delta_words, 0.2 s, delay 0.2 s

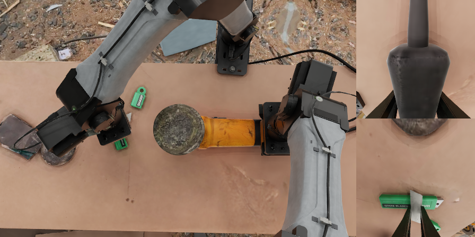R -139 731 105, 0 100 1, -39 -1 92, 17. L 200 719 80, -1 100 0, 1 0 -100, 58. Camera 753, 0 99 15, 100 0 0

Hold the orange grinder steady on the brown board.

R right 18 up 97 near 9 tipaway 0 close 5 L close 5
